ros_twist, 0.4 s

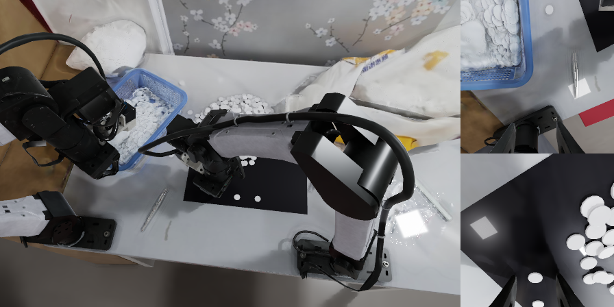R 144 -19 13, -1 0 -100, 89 -45 0, 38. L 118 208 145, 7 -4 -100, -51 -86 0, 40. Camera -106 -81 704, 44 6 -90, 11 -99 -1

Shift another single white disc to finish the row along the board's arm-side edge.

right_twist: {linear: {x: 0.002, y: 0.000, z: 0.002}, angular: {x: -0.01, y: -0.02, z: 0.00}}
right_gripper: {position: 0.009}
left_twist: {linear: {x: 0.000, y: 0.000, z: 0.000}, angular: {x: 0.00, y: 0.00, z: 0.00}}
left_gripper: {position: 0.040}
